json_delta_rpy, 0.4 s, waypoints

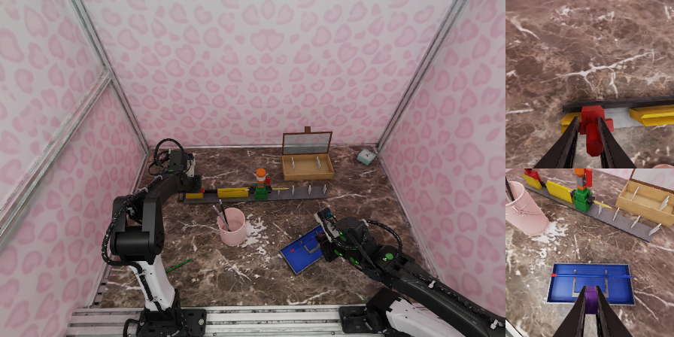R 216 -160 123, 60 36 -71, 51 -86 -1, 14. L 461 293 76, 51 -8 -86, -4 -100 7, 29. Camera -117 58 883, 63 0 -77, -1 -100 -1

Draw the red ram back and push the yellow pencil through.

{"right": {"position": {"x": -2.8, "y": -2.3, "z": -10.5}, "rotation": {"roll": -0.7, "pitch": 1.4, "yaw": -0.1}, "grip": 0.00}, "left": {"position": {"x": -9.7, "y": 30.4, "z": 2.9}, "rotation": {"roll": 3.3, "pitch": 0.2, "yaw": 3.9}, "grip": 0.30}}
